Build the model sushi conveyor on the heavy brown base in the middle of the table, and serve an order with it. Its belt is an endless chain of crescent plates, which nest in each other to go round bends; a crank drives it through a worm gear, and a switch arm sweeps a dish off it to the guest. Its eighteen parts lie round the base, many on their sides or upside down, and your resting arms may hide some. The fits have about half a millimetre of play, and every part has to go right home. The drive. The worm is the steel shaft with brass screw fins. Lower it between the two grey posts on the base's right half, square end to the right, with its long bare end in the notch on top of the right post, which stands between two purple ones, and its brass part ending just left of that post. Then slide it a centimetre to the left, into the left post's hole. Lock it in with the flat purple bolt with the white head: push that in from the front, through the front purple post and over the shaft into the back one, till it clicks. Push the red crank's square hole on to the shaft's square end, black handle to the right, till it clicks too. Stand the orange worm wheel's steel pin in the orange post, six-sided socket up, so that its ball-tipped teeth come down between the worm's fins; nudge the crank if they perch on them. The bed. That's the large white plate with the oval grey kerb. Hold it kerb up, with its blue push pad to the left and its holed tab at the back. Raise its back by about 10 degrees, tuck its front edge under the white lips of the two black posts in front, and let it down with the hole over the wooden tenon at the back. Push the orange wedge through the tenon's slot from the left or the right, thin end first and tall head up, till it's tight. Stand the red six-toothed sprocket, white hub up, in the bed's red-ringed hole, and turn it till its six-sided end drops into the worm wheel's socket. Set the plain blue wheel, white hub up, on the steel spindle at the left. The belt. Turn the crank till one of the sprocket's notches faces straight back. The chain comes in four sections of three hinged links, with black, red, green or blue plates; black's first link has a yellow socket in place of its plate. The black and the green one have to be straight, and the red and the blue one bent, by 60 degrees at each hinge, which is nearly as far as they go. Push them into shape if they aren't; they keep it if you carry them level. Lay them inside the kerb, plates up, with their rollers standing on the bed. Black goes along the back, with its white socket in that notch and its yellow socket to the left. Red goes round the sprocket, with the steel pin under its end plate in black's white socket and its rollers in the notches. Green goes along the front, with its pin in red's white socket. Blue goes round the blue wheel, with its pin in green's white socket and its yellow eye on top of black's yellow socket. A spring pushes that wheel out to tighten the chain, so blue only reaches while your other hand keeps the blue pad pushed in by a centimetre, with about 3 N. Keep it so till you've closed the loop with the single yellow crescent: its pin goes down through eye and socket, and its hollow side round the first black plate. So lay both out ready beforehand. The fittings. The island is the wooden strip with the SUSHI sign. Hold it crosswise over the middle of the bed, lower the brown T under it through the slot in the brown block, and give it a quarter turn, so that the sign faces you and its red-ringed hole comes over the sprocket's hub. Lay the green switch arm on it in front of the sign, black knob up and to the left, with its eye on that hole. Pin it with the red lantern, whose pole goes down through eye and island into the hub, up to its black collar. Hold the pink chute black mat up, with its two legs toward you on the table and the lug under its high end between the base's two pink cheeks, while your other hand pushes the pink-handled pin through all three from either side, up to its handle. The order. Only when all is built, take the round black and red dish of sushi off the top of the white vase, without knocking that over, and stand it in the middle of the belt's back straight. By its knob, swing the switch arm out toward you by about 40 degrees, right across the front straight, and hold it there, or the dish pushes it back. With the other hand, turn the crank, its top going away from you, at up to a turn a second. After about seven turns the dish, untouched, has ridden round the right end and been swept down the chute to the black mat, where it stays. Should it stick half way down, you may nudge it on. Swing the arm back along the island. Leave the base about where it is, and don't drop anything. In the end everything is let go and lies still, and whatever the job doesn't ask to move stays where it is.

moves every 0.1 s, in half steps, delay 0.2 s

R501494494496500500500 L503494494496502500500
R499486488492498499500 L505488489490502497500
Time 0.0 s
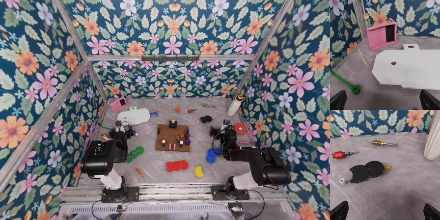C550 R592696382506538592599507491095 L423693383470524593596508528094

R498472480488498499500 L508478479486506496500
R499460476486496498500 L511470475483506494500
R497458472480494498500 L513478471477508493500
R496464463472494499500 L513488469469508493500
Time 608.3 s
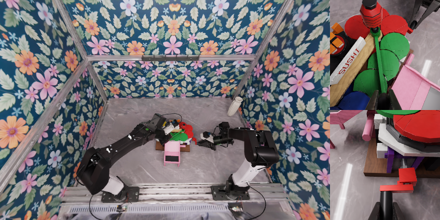C550 R556704355416554505508502600015 L509680356557577530545501411014

R491466580509498509500
R489506579513498509500
R490536577519498508500
R485562543518496504500
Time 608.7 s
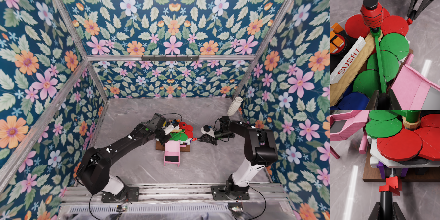C550 R556698362415553503508509599015 L509680356557577530545501411014

R484568502510496505500
R482550466508496505500
R480536445505496507500
R479508435505498507500
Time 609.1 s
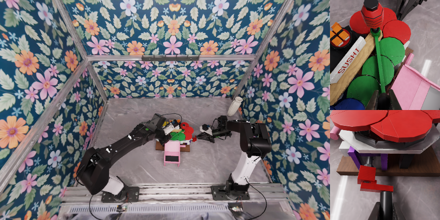C550 R557709366416554506508502600015 L509680356557577530545501411014

R481480434508498505500
R484452446506498501500
R483432454
R484420484499496506500
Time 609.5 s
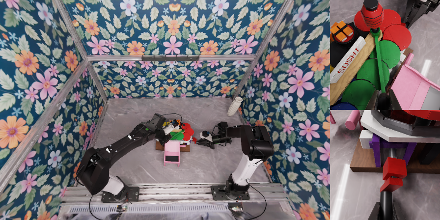C550 R556710358416554507509500600015 L509680356557577530545501411014

R483410504497498512500
R486420539500498514500
R487428565506498515500
R487458583514498516500
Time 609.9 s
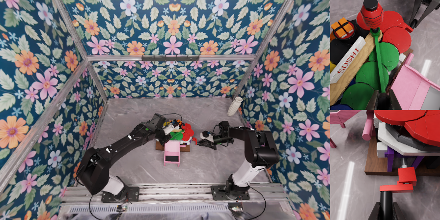C550 R556704355418557502508507599015 L509680355557577530545501411014

R489484599523500515500
R489508601535500514500
R489518601547502515500
R487514579553502514500
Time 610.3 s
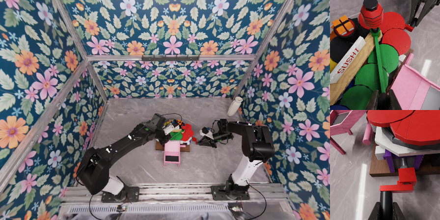C550 R556707356418556492506524597015 L509680355557577530545501411014

R486510537542502517500
R482498480525502515500
R483494450515500510500
R486470448512498503500
